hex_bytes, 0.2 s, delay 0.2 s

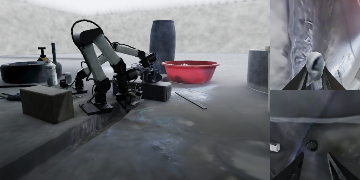R -52 344 1061, 17 98 6, -38 12 -92, 59. L 155 273 1499, 45 89 1, 86 -43 -27, 30. Camera 394, 0 23 97, 100 1 0

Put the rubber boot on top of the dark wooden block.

7F97F083281380A7FC602800800800800800800FFF
